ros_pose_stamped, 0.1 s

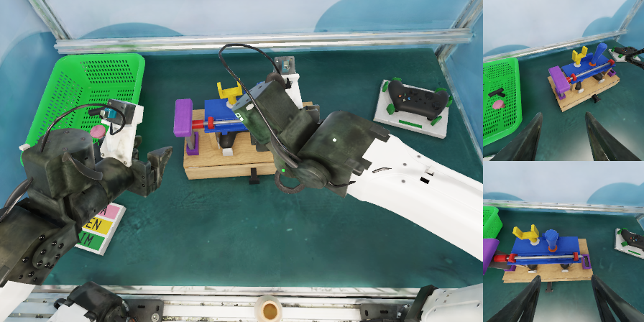R 337 -41 250, 79 2 -61, 4 -100 3, 70. L 272 193 253, 81 -31 -50, -36 -93 0, 59. Camera 2 6 708, 47 5 -88, 2 -100 -5
right_pose: {position: {x: 0.3370, y: -0.0415, z: 0.2495}, orientation: {x: 0.896, y: 0.027, z: 0.443, w: 0.004}}
right_gripper: {position: 0.0703}
left_pose: {position: {x: 0.2720, y: 0.1931, z: 0.2527}, orientation: {x: 0.851, y: -0.159, z: 0.492, w: 0.091}}
left_gripper: {position: 0.0594}

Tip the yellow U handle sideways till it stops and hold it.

right_pose: {position: {x: 0.3119, y: -0.0552, z: 0.2509}, orientation: {x: 0.887, y: 0.105, z: 0.446, w: -0.054}}
right_gripper: {position: 0.0705}
left_pose: {position: {x: 0.2720, y: 0.1931, z: 0.2526}, orientation: {x: 0.852, y: -0.159, z: 0.491, w: 0.091}}
left_gripper: {position: 0.0602}
